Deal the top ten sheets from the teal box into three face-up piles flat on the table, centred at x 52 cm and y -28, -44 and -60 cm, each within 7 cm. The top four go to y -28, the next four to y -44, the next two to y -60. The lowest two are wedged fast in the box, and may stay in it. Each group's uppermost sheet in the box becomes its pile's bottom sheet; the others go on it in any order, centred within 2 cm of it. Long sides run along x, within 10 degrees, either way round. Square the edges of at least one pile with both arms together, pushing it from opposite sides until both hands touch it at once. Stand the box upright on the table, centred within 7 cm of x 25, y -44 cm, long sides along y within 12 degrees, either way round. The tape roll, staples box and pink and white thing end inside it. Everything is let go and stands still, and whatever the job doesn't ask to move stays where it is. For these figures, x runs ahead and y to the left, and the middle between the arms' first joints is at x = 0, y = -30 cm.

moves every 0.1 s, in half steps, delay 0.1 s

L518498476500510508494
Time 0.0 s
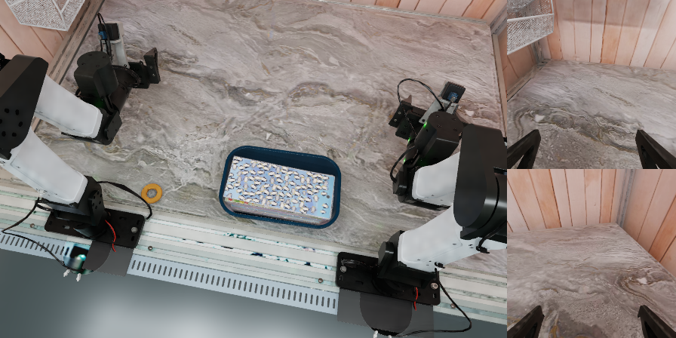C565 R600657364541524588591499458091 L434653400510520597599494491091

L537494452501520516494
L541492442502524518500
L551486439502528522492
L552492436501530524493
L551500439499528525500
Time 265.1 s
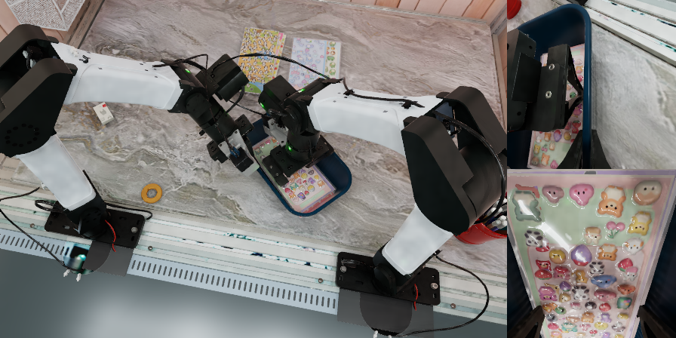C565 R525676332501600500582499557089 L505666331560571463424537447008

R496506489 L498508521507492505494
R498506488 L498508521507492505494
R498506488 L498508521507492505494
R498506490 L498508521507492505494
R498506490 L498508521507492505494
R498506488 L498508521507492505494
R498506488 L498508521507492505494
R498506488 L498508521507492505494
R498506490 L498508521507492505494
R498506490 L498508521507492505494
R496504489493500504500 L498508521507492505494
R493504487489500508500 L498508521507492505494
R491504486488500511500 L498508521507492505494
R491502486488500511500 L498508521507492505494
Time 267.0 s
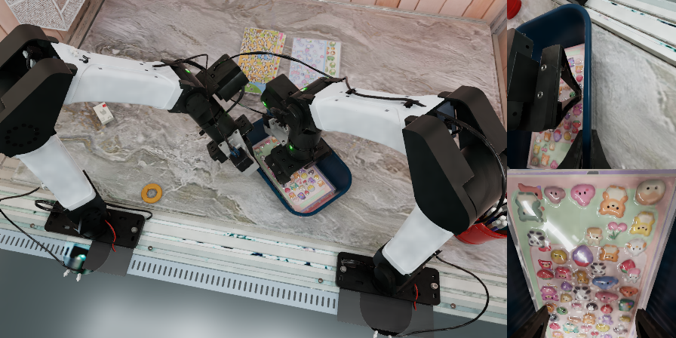C565 R525676332498600499582502557080 L505666331560571463424537447008

R487502474488500511500 L498508521507492505494
R487500476486500511500 L498508521507492505494
R487500476488500511500 L498508521507492505494
R487500476486500511500 L498508521507492505494
R485500475486500511500 L498508521507492505494
R484500473486500513500 L498508521507492505494
R481498469485498515500 L498508521507492505494
R481496469483500516500 L498508521507492505494
R481492469483500516500 L498508521507492505494
R481486469483500516494 L498508521507492505494
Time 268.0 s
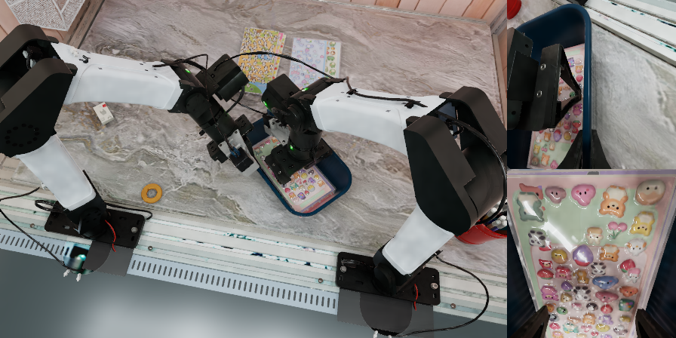C565 R525676332497600499582503557080 L505666331560571463424537447008

R481480469483500518494 L498508521507492505494
R481468469483498518492 L498508521507492505494
R479458468481498518495 L498508521509492504494
R479448468486498519491 L498508521507492505494
R477440468490498522493 L498508521507492505494
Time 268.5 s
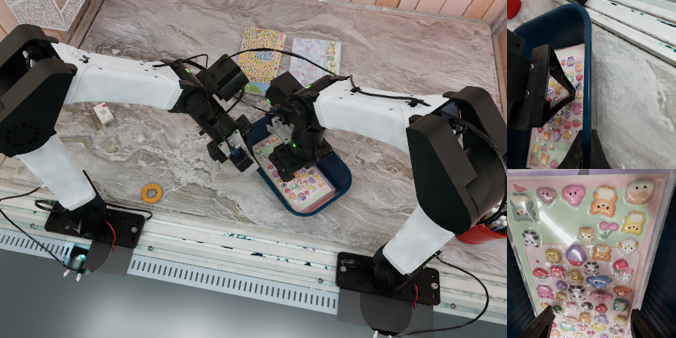C565 R526675333497600497583504556069 L505666331560571463424537447008

R473436467494498532487 L498508521507492505494
R469438468496500540490 L501508522507490505494
R466444464492500551487 L501508522507490505494
R464452465487500558491 L501508522507490505494
R463458469485500564487 L501508522507490505494
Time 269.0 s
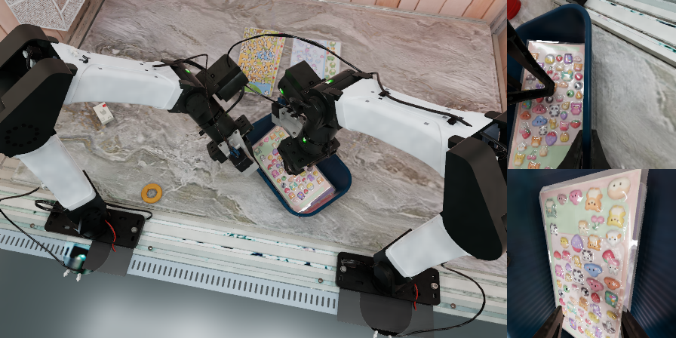C565 R526667331483599500583514554051 L505666331560571463424537447008

R468460484491502563491 L501508522507490505494
R472460502497506564489 L499508523507490505494
R469458510501508563494 L501508522507490505494
R470462521504508558491 L501508522507490505494
R472466524505508556493 L501508522509490504494
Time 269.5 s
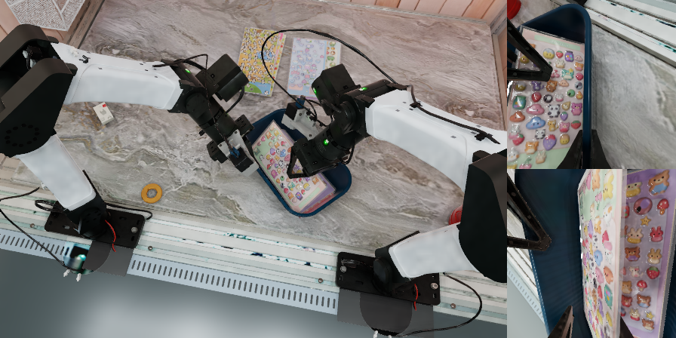C565 R524665327450586493576548544032 L505666331560571463424537447008

R475468526508504547500 L499508523507490505494
R479470527505502542492 L501508522507490505494
R479470529501498536493 L498508521507490505494
R484476522502498528500 L499508523507490505494
R485478515504496520500 L499508523507490505494
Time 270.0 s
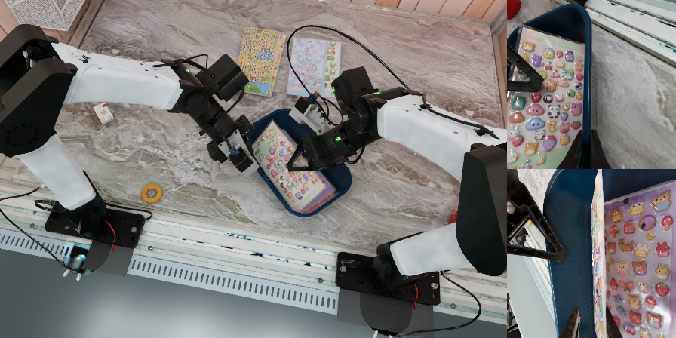C565 R522665329434574492567564538021 L505666331560571463424537447008

R485472515510496516500 L500508520507490505494
R489474515509498513500 L501508522507490505494
R489476515508498511500 L499508523507490505494
R491476514508498509500 L498508521509492504494
R491478514508498509500 L498508521507492505494
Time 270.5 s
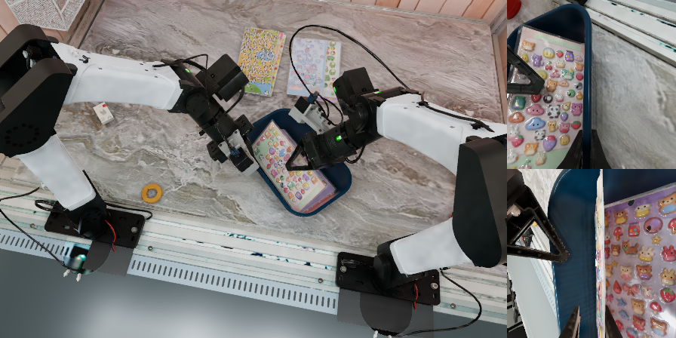C565 R522664330432573492565565539021 L505666331560571463424537447008

R493478514508498509500 L498508521507492505494
R493478514508498509500 L498508521507492505494
R491478514508498509500 L498508521507492505494
R491478514506500509500 L498508521507492505494
R491478514506500509500 L498508521507492505494
R491478514506500509500 L498508521507492505494
R493478514506500509500 L498508521507492505494
R493478514506500509500 L498508521507492505494
R493478514508500509500 L498508521507492505494
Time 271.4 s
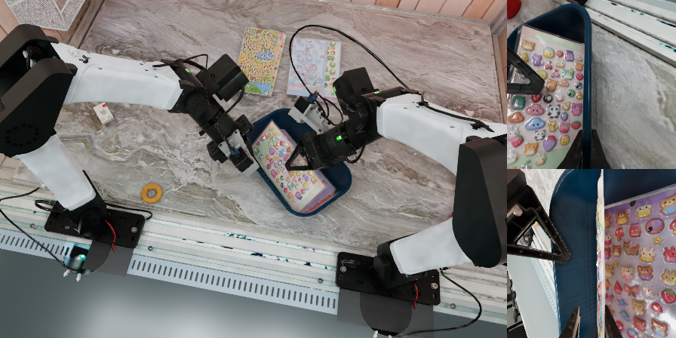C565 R521664330431572492564566539021 L505666331560571463424537447008

R493480514507500507500 L498508521507492505494
R495480513507500507500 L498508521507492505494
R495480513507500507500 L498508521507492505494
R494480511506500507500 L500508520507492505494
R494480511506500507500 L498508521509492504494
R494482511505500505500 L498508521507492505494
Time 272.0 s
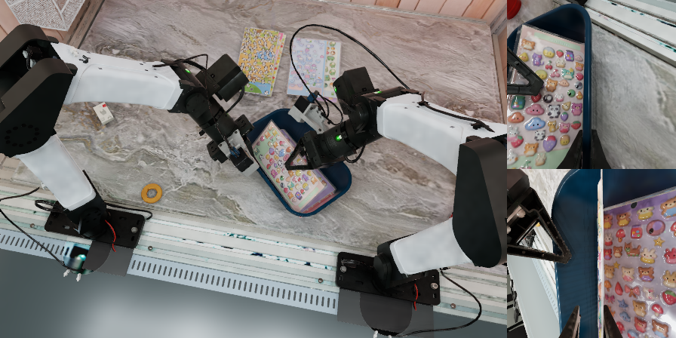C565 R521663330430571492564566539021 L505666331560571463424537447008

R495482513507500505500 L498508521507492505494
R495482513507500505500 L498508521507492505494
R495482513507500505500 L498508521507492505494
R499486516507500505488 L498508521507492505494
R504490520509500502488 L498508521507492505494
R506492519509500502484 L498508521509492504494
R508494517507498503491 L498508521507492505494
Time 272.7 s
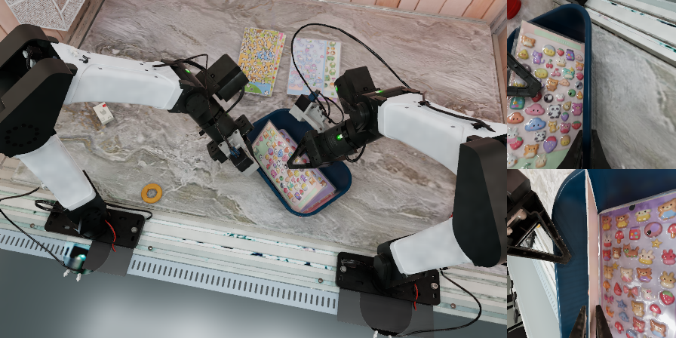C565 R522664331431572494565565541003 L505666331560571463424537447008

R505486515 L498508521507492505494
R502476510501498506500 L498508521509492504494
R507448515501498506500 L498508521507492505494
R513424516500498508500 L498508521507492505494
R518402517498498511499 L498508521507492505494
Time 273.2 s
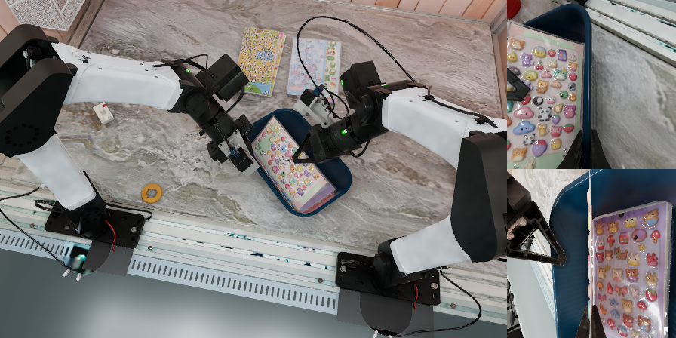C565 R524659335430572496564565541001 L505666331560571463424537447008

R522394508492496512499 L500508520509492504494
R529408502487496517499 L498508521507492505494
R535424501480494521499 L498508521507492505494
R525458491479494517499 L498508521507492505494
R510478480484494511499 L498508521507492505494
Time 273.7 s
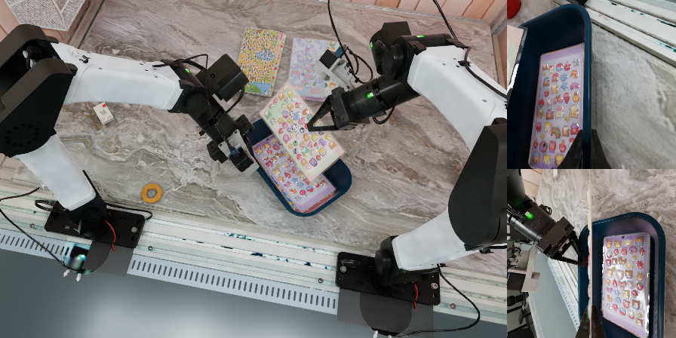C565 R531643342425566496560570539001 L505666331560571463424537447008

R497484474489494508499 L498508521507492505494
R494484481493496507499 L498508521507492505494
R493486487497496507499 L498508521507492505494
R494488489497498505499 L498508521507492505494
R494488491 L498508521507492505494
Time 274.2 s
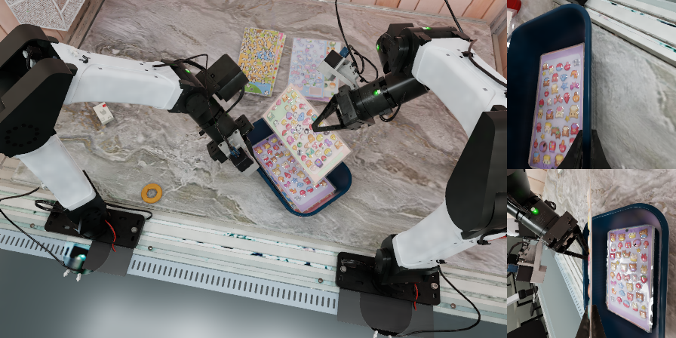C565 R531643340424564492558573537001 L505666331560571463424537447008

R494488491 L498508521507492505494
R496488493 L498508521507492505494
R496488493 L498508521507492505494
R496488493 L498508521507492505494
R494488493 L498508521507492505494
R494488493 L498508521507492505494
R494488493 L498508521507492505494
R494488493 L498508521507492505494
R494488493 L498508521507492505494
R497490495 L500508520507492505494
R497490496 L498508521507492505494
R497490496 L498508521507492505494
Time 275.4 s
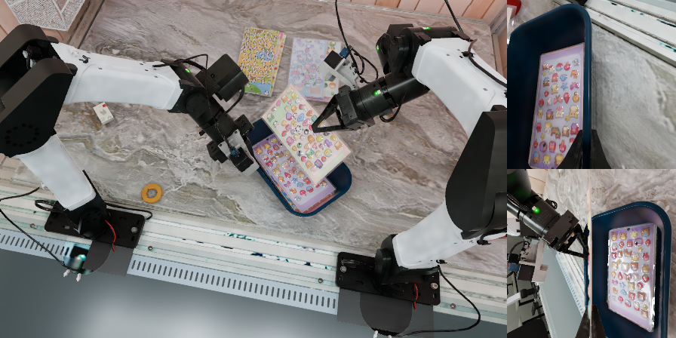C565 R531642340424564491557573536001 L505666331560571463424537447008

R495490497 L498508521507492505494
R495490497 L498508521507492505494
R495490497 L498508521507492505494
R497490496 L498508521507492505494
R497490496 L498508521507492505494
R498492498 L498508521507492505494
R498492498 L498508521507492505494
R498492498 L498508521509492504494
R520496518501506506499 L498508521507492505494
R541500539500514510499 L498508521507492505494
R556506554499520513499 L498508521507492505494
R563512558497522515499 L498508521507492505494
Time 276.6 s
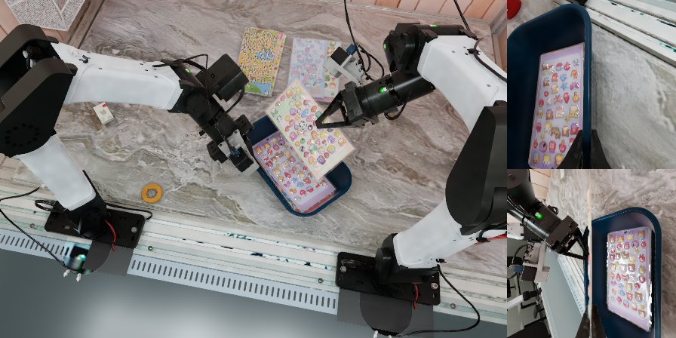C565 R534642343421562495557575534001 L505666331560571463424537447008

R561512557497522515499 L498508521507492505494
R558508555497522515499 L498508521507492505494
R559508557497522517499 L498508521507492505494
R559508557497522517499 L498508521507492505494
R558508555497522517499 L498508521507492505494
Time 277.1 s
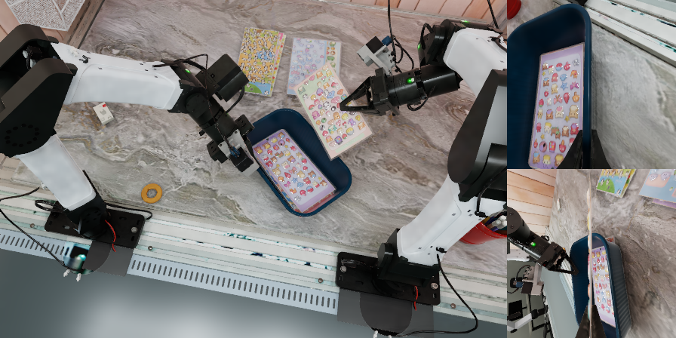C565 R548645355417555507555580523001 L505666331560571463424537447008

R560510555497522517499 L498508521507492505494
R561512557497522517499 L498508521507492505494
R559514557497522515499 L498508521509492504494
R558524555495522515499 L498508521507492505494
R556530556495524515499 L498508521507492505494
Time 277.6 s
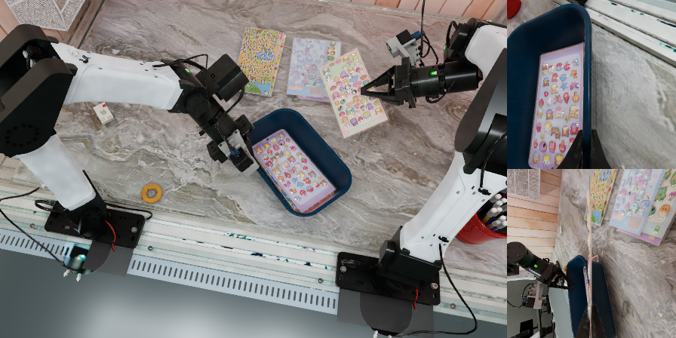C565 R561648368414547520550586513001 L505666331560571463424537447008

R556536556495524515499 L498508521507492505494
R559540557497524515499 L498508521507492505494
R562540561497524515499 L498508521507492505494
R562538561499524515499 L498508521507492505494
R562538561497524515499 L498508521507492505494
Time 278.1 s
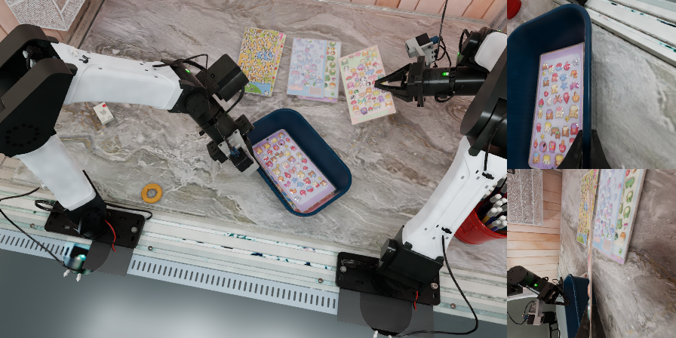C565 R573656379415541532544590503001 L505666331560571463424537447008

R564538560497526515499 L498508521507492505494
R562538561497526515499 L500508520507492505494
R564540560497526515499 L498508521507492505494
R566542564497526517499 L498508521507492505494
R566540564499524515499 L498508521507492505494
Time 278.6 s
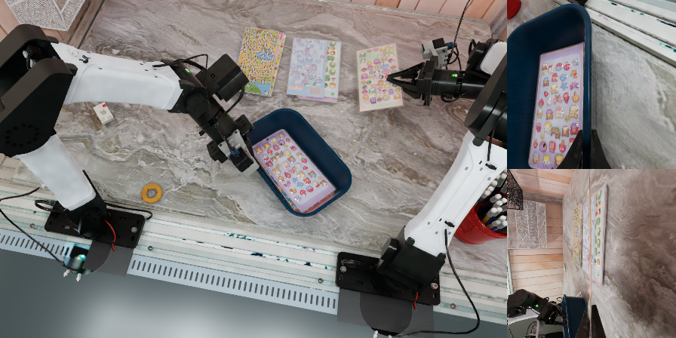C565 R583663388417536543538592496001 L505666331560571463424537447008

R548542545499518513499 L498508521507492505494
R528544527500512508499 L500508520507492505494
R513540514501506504499 L498508521507492505494
R506542507 L498508521507492505494
R502542500 L498508521507492505494
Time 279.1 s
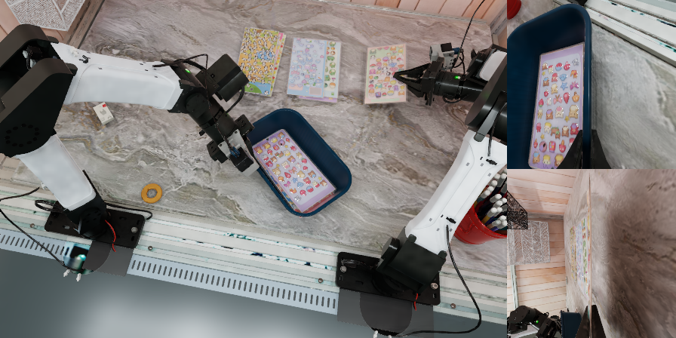C565 R590669395420533550534594493001 L505666331560571463424537447008

R499542496 L498508521507492505494
R499534496 L498508521507492505494
R499528496 L500508520507492505494
R499520496496502503514 L498508521507492505494
R497518495496500501508 L498508521507492505494
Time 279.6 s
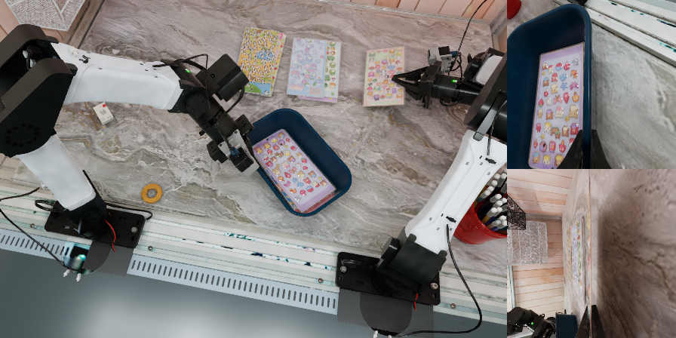C565 R590672395420532551534594493003 L505666331560571463424537447008

R497516495493500487510 L498508521507492505494
R497512495490500473500 L498508521507492505494
R509516492488502460506 L498508521507492505494
R521512492488502451500 L498508521507492505494
R531502492491500449500 L498508521507492505494
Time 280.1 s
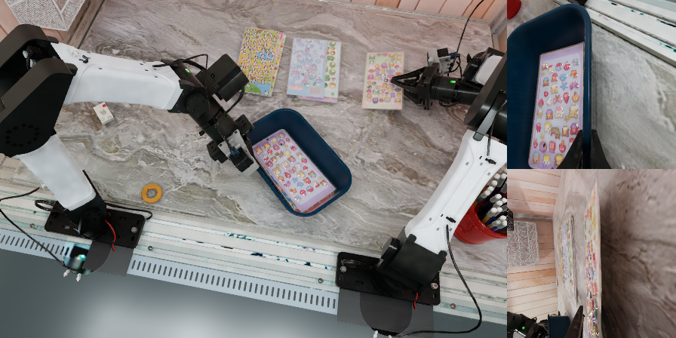C565 R591675395424542549542590489015 L505666331560571463424537447008

R537502490491500449500 L500508520507492505494
R541490492493500457508 L498508521507492505494
R545474493497500464508 L498508521507492505494
R542432495499500467515 L498508521507492505494
R536396495500498469511 L498508521507492505494
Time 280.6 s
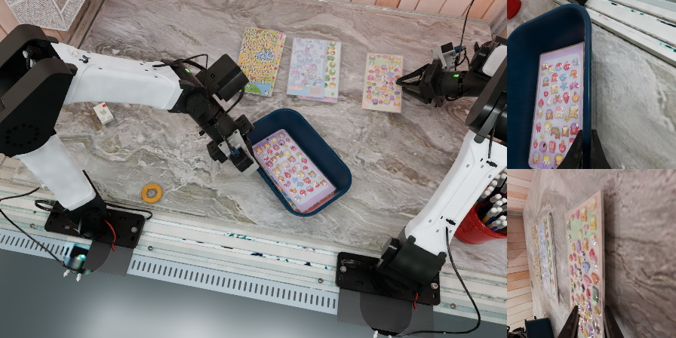C565 R596674393435560545561578485028 L505666331560571463424537447008

R505404476500492471510 L498508521507492505494
R473428457499482474505 L498508521507492505494
R444464438493476477500 L498508521507492505494
R450492447490480484500 L500508520507492505494
R442500447492478483505 L498508521507492505494
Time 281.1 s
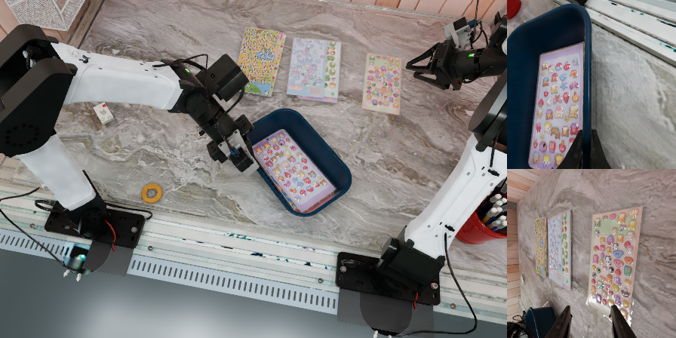C565 R592660388438567541571570492038 L505666331560571463424537447008

R444494444494476481505 L498508521509492504494
R436484440497472476500 L498508521507492505494
R454480456500478480500 L498508521507492505494
R452484455500476480505 L498508521507492505494
R450490447498476480505 L500508520507492505494
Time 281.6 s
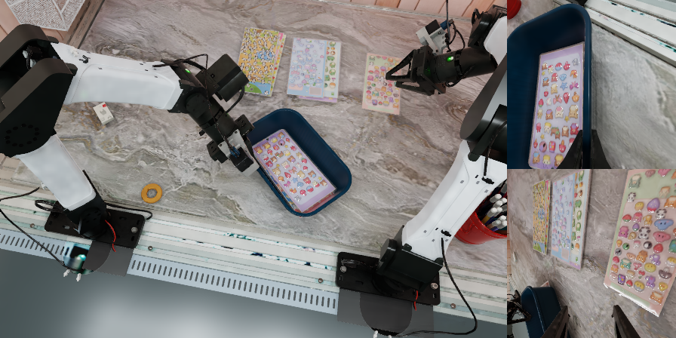C565 R580657381438572531577564503044 L505666331560571463424537447008

R440492437496472478500 L498508521507492505494
R453490450498478482500 L498508521507492505494
R453486452498478482505 L498508521507492505494
R452490447498478480505 L498508521507492505494
R442490436496474478500 L498508521507492505494
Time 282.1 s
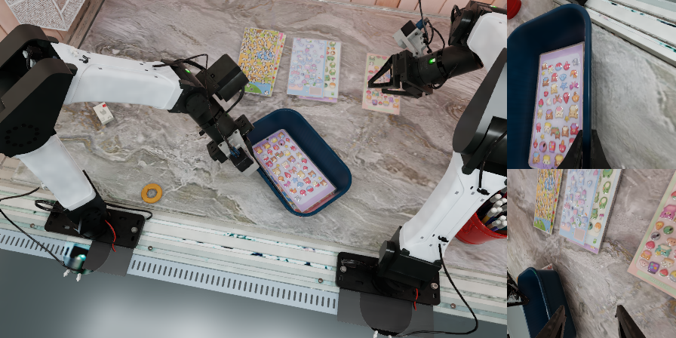C565 R569655372440577521580558514051 L505666331560571463424537447008

R455490448496478482500 L498508521507492505494
R455490450498478482500 L498508521507492505494
R454494446496478480500 L498508521507492505494
R444492436496474478500 L498508521507492505494
R457492450496480482500 L498508521507492505494
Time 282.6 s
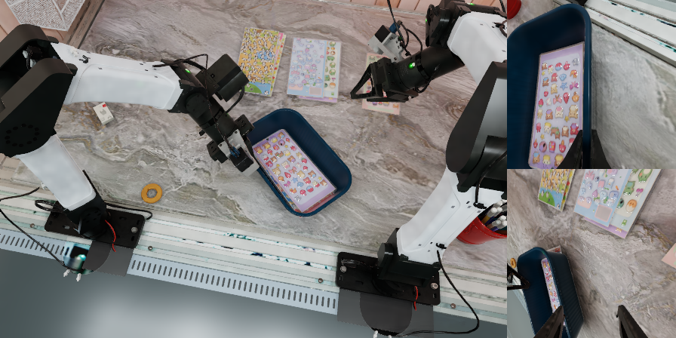C565 R556652363444582510581552527051 L505666331560571463424537447008

R459492449498480480509 L498508521507492505494
R458494445496480480509 L498508521507492505494
R448492437495476476505 L498508521507492505494
R459494449496482482500 L498508521507492505494
R463494450496484480505 L498508521507492505494
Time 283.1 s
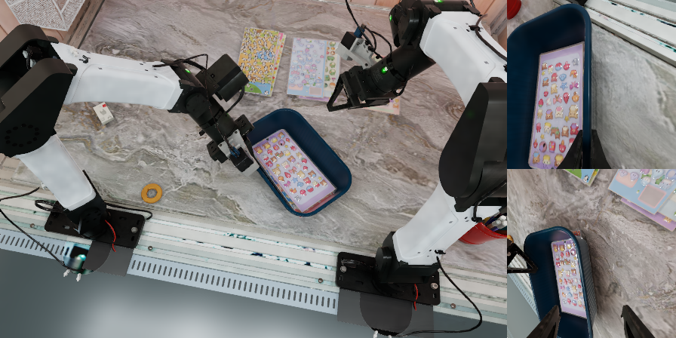C565 R543648355449586501578546542060 L505666331560571463424537447008

R462496446494484481505 L498508521509492504494
R453492440495480476500 L498508521507492505494
R463494450496484480500 L498508521507492505494
R474504452500490471508 L498508521507492505494
R482514455505494464508 L498508521507492505494
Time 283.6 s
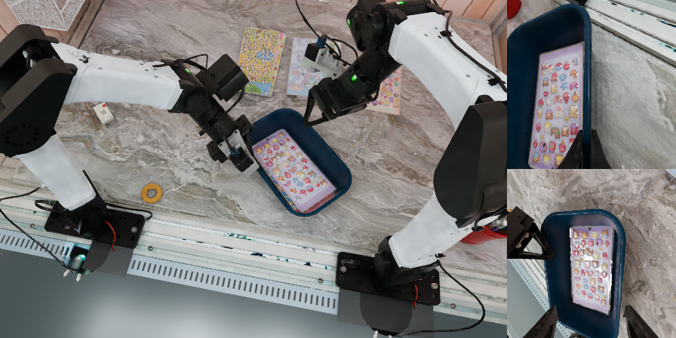C565 R533647346457590493575541552068 L505666331560571463424537447008

R491516465505498466505 L498508521507492505494
R494522469509500463510 L498508521507492505494
R504528479513506463510 L498508521507492505494
R508532478512508461505 L498508521507492505494
R508522488512508471500 L498508521507492505494
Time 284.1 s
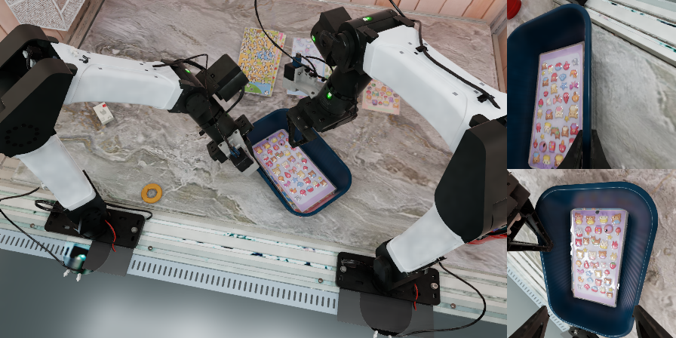C565 R528650337475597491578525557081 L505666331560571463424537447008

R510516500515508474509 L498508521507492505494
R513514501516508476509 L498508521507492505494
R510514498514506477505 L500508520507492505494
R507512494514506477500 L498508521507492505494
R507512496512506479500 L498508521507492505494
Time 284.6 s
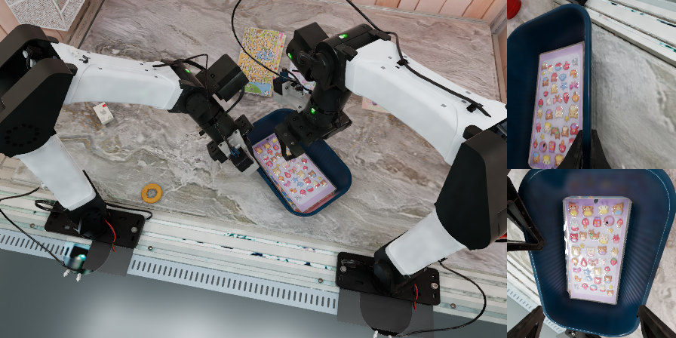C565 R526653334486599495580514558090 L505666331560571463424537447008

R510514498512506479500 L498508521507492505494
R510512500512506481500 L498508521507492505494
R511510502511506483500 L498508521507492505494
R513508505510506488500 L498508521507492505494
R514506507508506490500 L498508521507492505494
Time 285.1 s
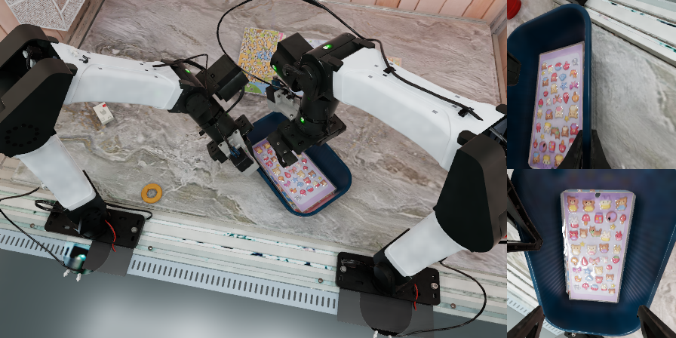C565 R526654333493600498581507558090 L505666331560571463424537447008

R514506507509504492500 L498508521509492504494
R514506507509504492500 L498508521507492505494
R512504508507504493500 L498508521507492505494
R512504508507504493500 L498508521507492505494
R511502506507504493500 L498508521507492505494
